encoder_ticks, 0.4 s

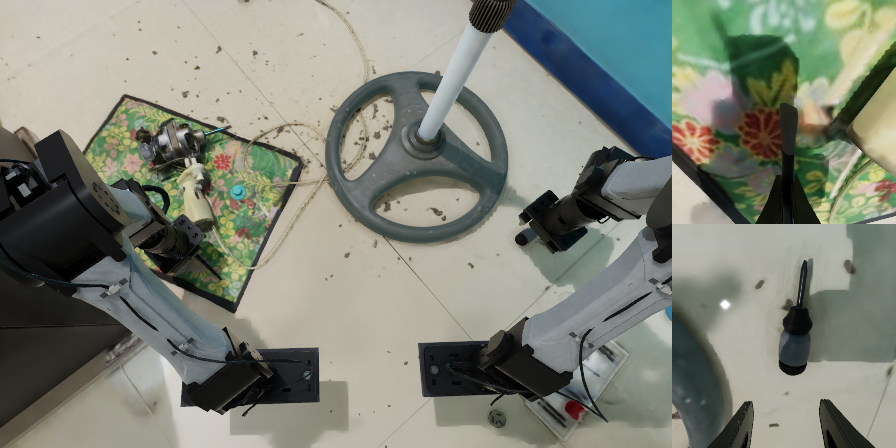R joints -36 124 52 -18 -1 19, 246 -359 73, 1 1 -100, -82 -58 -1, 47. L joints 36 132 49 -7 4 -9, 236 344 28, 4 -5 -100, 71 -70 6, 6. Camera 60 64 859, 26 -3 -96, -4 -100 2
1643,3461,2643,1842,2036,2266,47,2463,3551,2602,1974,2092,1943,6

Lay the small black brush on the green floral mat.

1634,3482,2653,1846,2046,2281,48,2464,3575,2611,1982,2049,1949,0
